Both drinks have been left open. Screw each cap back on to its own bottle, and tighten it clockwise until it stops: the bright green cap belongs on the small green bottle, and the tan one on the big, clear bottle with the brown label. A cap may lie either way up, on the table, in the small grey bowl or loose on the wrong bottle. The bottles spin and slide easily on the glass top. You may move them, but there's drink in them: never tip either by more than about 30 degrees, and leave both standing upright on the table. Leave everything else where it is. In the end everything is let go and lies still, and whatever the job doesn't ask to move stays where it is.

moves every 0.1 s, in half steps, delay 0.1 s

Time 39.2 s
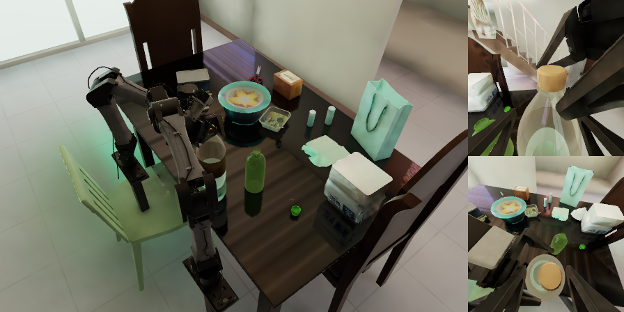C546 R483673448562556555570493429059 L483686446545501411411497455091

R503482492500500500500
R500464494501500503500 L489498513501502496500
R497452497 L478498526501506498500
R523460508505506521510 L465500551501506498500
R547478517511514540510 L453506568500508500500
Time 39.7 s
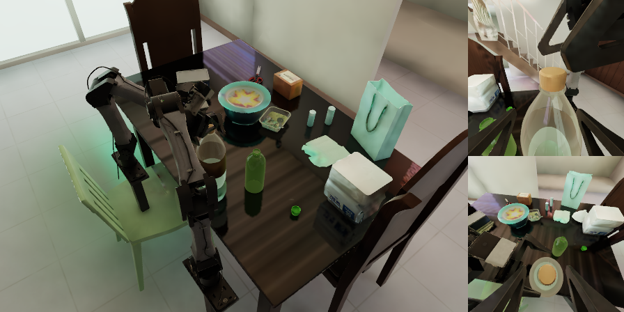C546 R483664448560554559570500429061 L483684448546500411411500454091

R589524512509520548506 L453514560499508504500
R606556507508520549500 L458522542499508508500
R608590495490516539500 L469524517499510510500
R603596490480510531500 L475524504499510510500
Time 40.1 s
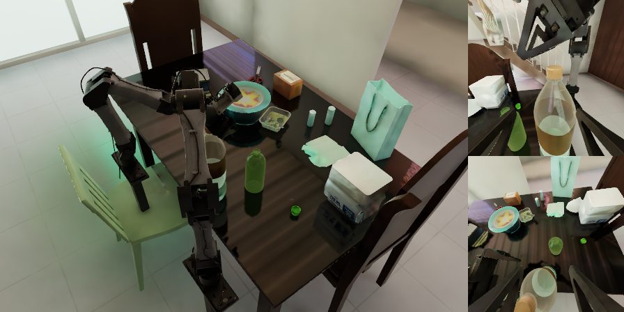C546 R505670444557568546553513416069 L479682459548499412412504452091

R596598491471500524500 L480526495498508512500
R594610491460492522500 L484528497498508512500
R594616493459482521500 L484528497498506512500
R596626500459474521500 L484528497498506512500
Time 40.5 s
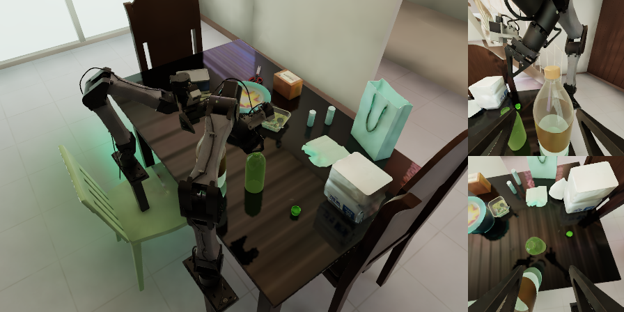C546 R522682438552580530546504411069 L478682459547499412412504453091

R596638504465466522500 L488522498496504511500
R598640505474460520500 L494514500497504508500
R600638505484454520500 L497506501498502506500
R604634507492448516500
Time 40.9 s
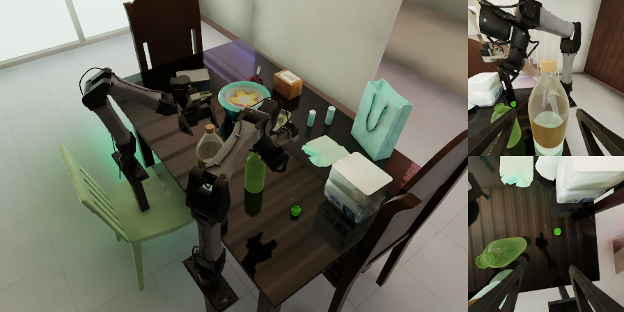C546 R539701431539591516553492415069 L477685459545500411411500455091

R605638509500446513500
R606640507506446508500
R586646509511454506500
R568650511511462504500
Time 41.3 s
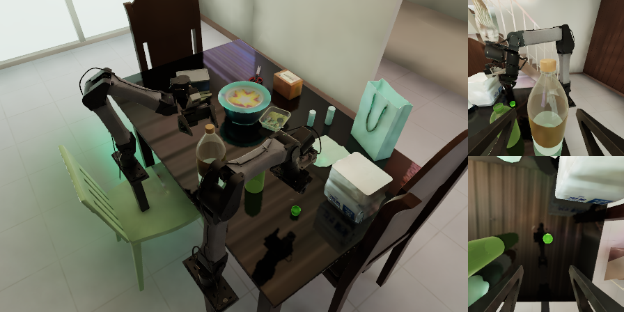C546 R555722424527595516567493426069 L476685459544500410410499456091

R535620516509474503500
R514586522509484503500
R506546525511490500500
R505526523509494499500
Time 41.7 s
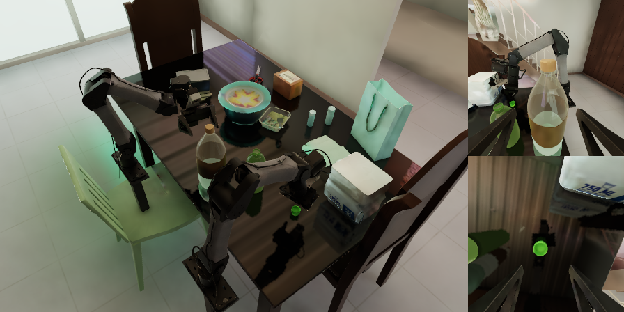C546 R560739422522596518575496434069 L476685459544500410410499456091

R502522520508496501500
R498522516506496502500
R497524514505496504500
R495524513505496504500
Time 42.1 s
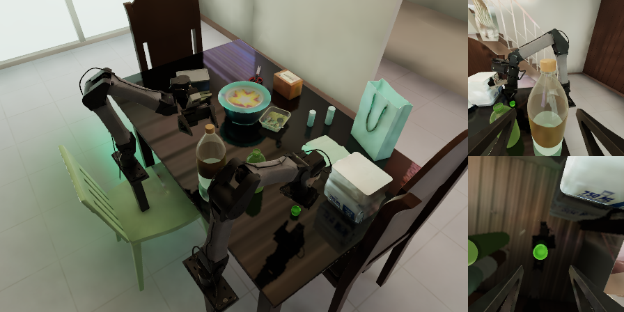C546 R561739423523595521575496434069 L476685459544500410410499456091

R496522511503498503500
R497518508
R498510506
R499502504
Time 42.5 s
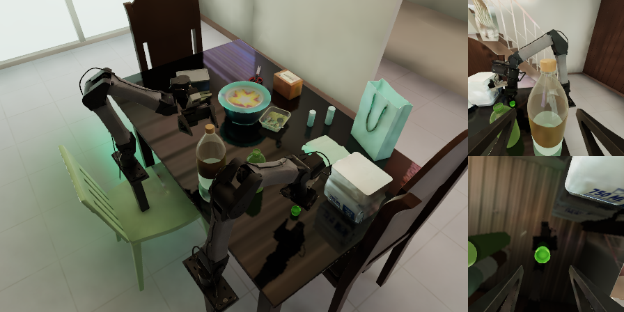C546 R561741424522595522576498435069 L476685459544500410410499456091

hold
hold
hold
R500514506504502501500
R500528513506502500500
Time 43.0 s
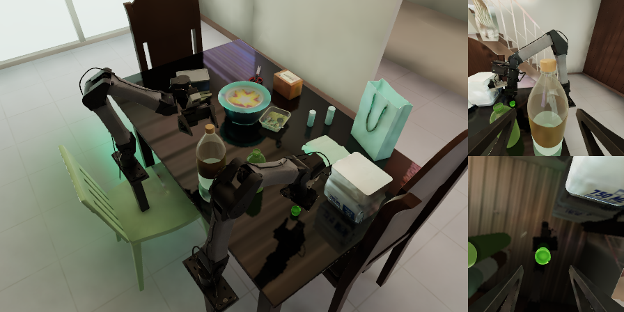C546 R561742425522595523576498435069 L476685459544500410410499456091

R500546513506502502500
R499554508
R502548507504502501478
R502540505504502499478
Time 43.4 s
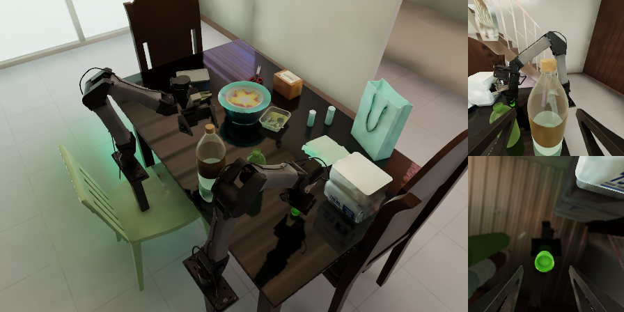C546 R560749425520595523576500436064 L476685459544500410410499456091

R504524508503502499488
R502516505
R503508503
R501504503
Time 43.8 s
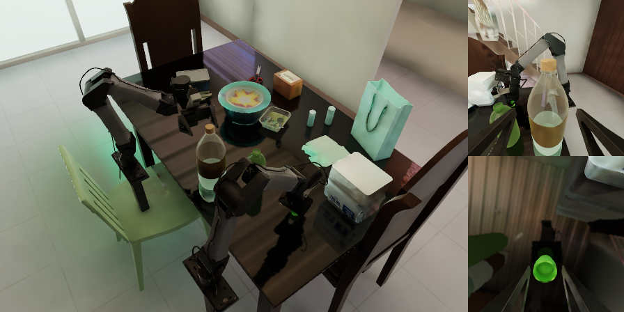C546 R560754425520595524577500436048 L476685459544500410410499456091

hold
hold
hold
hold
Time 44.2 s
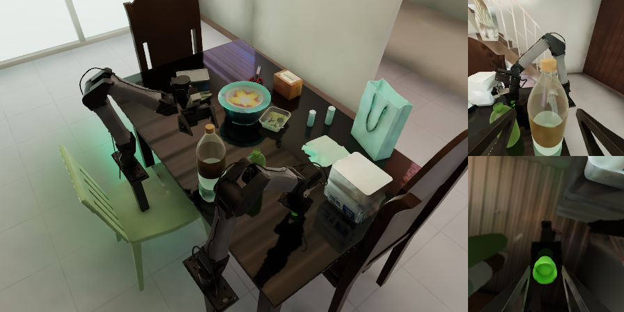C546 R560754425520595524577500436048 L476685459544500410410499456091

R500504500
hold
R500504500499502502467
R498502499499502502467
R500500500500500500482
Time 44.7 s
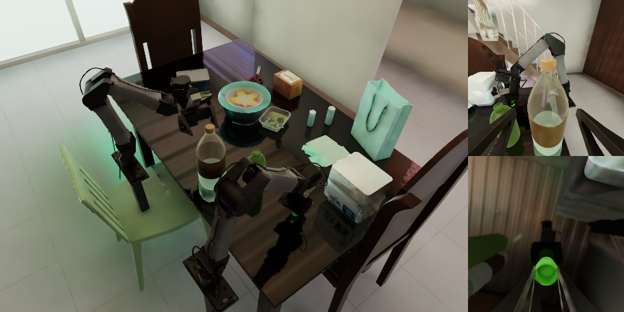C546 R560754425520595524576501435032 L477685459544500410410499456091

R500500500500500500484
R500500500500500500484
R500500500500500500484
R496484501501500503490
R493466502
R489414524522500499490
R487362548542500494490
R481322578574496484490 L509500510491496518469
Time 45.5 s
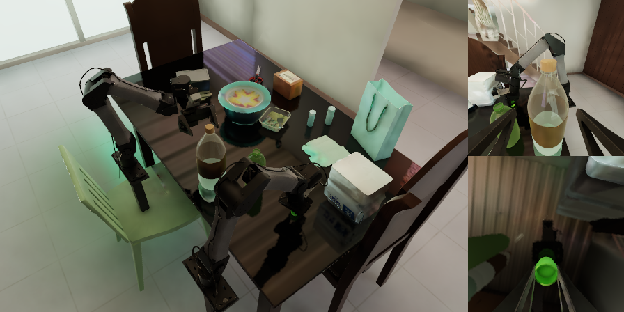C546 R559753426519595526575504434032 L477685459544500410410499456091

R476300600598492475490 L519498517481492536469
R462314601607484472490 L544498537464482566483
R450336599607476474490 L562498552450474588500
R449340597603468473490 L588500563438466599500
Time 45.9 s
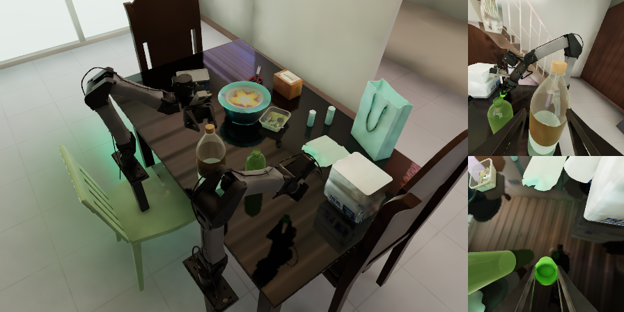C546 R554731437525575561577522441032 L480685462548500412414479454061

R448324594602464468490 L600504565429462604500
R445310589601458461490 L614514561422458602500
R439300578598454456490 L619514561419456597500
R432304567594450450490 L624514558416452589500
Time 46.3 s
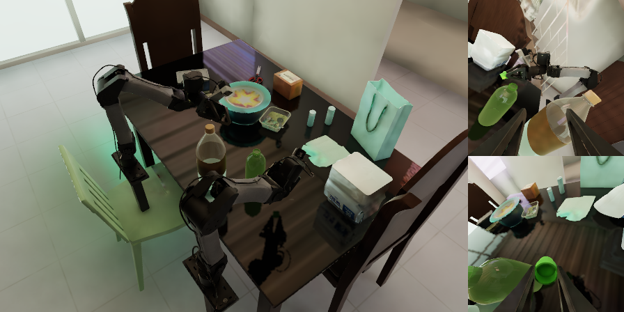C546 R546718449518542589586537465032 L495686471562501421445428457061

R425310556590450449490 L626512557415450580500
R427332544579454449490 L629512554411450573500
R432362536569458454490 L630514552409450566500
R448400522551468465490 L619506510416458553500
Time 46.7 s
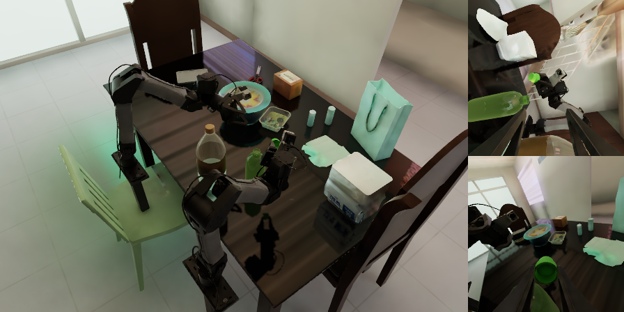C546 R537698459501503600596529498032 L515690481578502438490402484061

R462426512537478473490 L609496475427464540500
R476438502524488479490 L569486454454478522500
R485446499519494483490 L537482454476488508500
R492454497515498486490 L514490479490492503500
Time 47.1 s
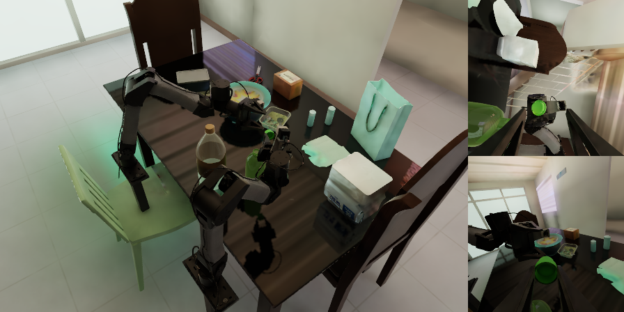C546 R533693462490490599597521512032 L530691477586501448511402516061

R494458498513498488490 L509496493496492501500
R496462499510500489490 L506496496
R496466499510500491490 L505496493
R498468499510500491490 L503496491
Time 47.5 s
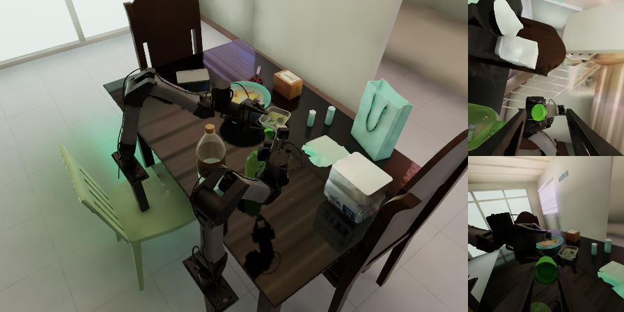C546 R532691462489488599597519513032 L531690477587501451512403519061

R498470499507500492490 L501496490
R500476500506500494490 L501496490
R501484498 L501496492
R499490497 L501496498
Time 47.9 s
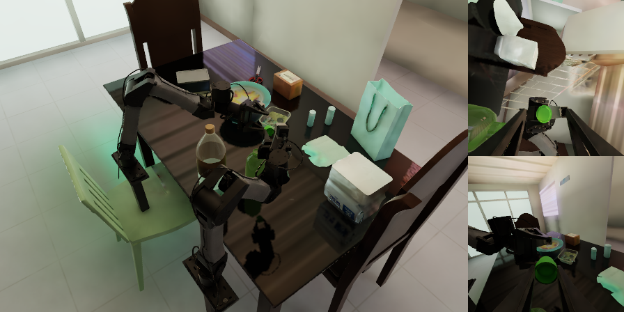C546 R532688462489485598598515514032 L531690476587501452512403519061

R499496497
R499496497
hold
hold
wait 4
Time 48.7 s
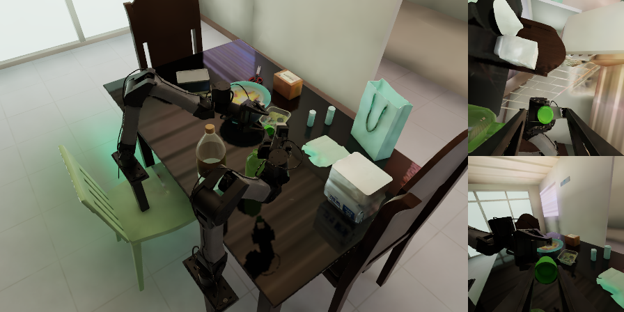C546 R532688462488485598598514514032 L531690476588501452512403519061

hold
hold
hold
hold
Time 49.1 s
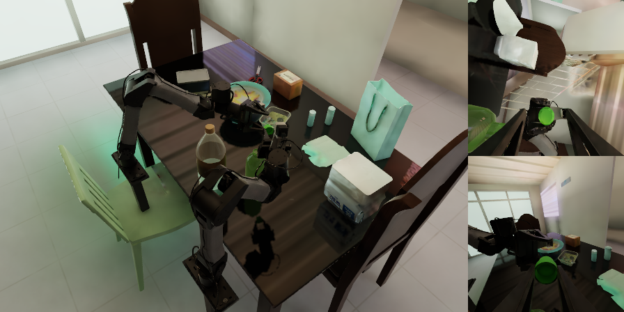C546 R532687462488484598598514514032 L531690476588501452512403519061

hold
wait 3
L503500486
L506498470
L508494454
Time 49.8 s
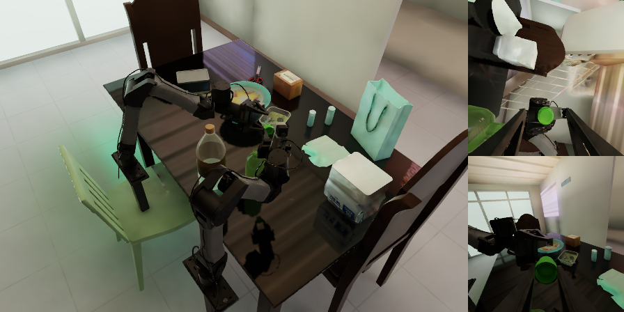C546 R532687462488484598598514514032 L531690475588501452511402519061

L510492442
L510492446499498502489
L511498457501496503489
L509504474501496504494
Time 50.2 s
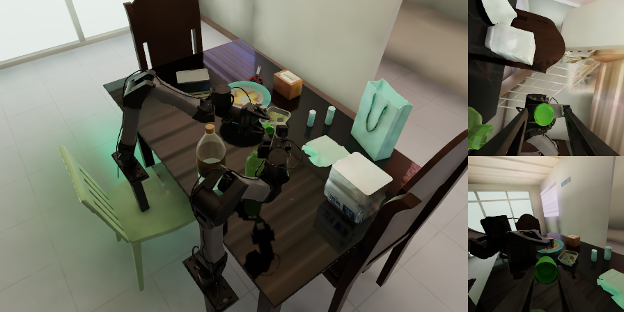C546 R532687462488484598598514514032 L532687467587499450509402519054

L508510484500496506500
L507514492500496506500
L506514496500498506500
L506516496500498506500
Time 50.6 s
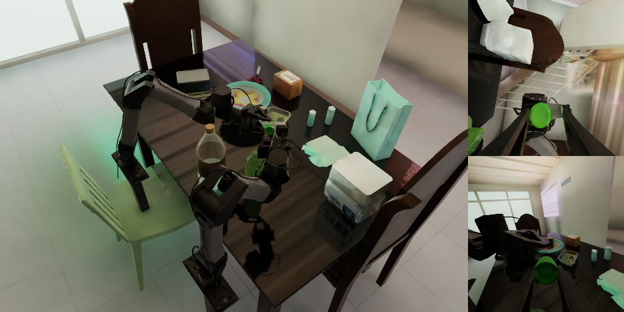C546 R532687462488484598598514514032 L532686464587498451508402519051

L505516493502498507500
L505516493502498507500
L505514493500498506500
L505516493502500507500
L503514497500500506500
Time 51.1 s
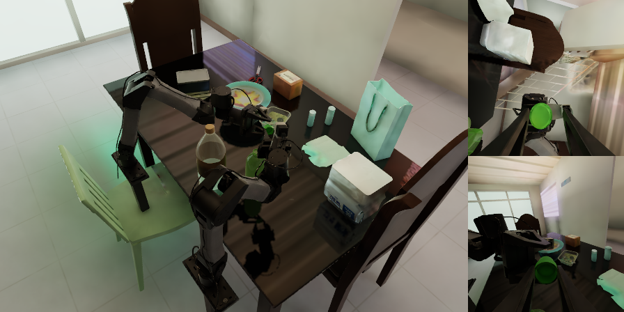C546 R532687462488484598598514514032 L533686464587498451508402519051

L503512499
L501508498
L501504498501500503464
L501500498500500500464
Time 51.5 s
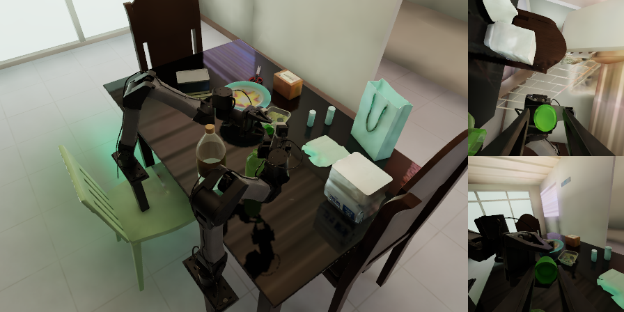C546 R532687462488484598598514514032 L533688463587501452511402519034

L500498500500500500481
L500498500501500498484
L500498500501500498484
L500498500501500498484
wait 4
R500502500500500500524
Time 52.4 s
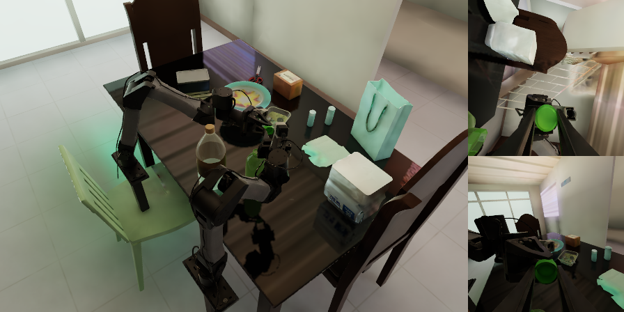C546 R532687462488484598598514514032 L533688463587501452511402519032

R500502500500500500524
R500502500500500500518
hold
L498496499
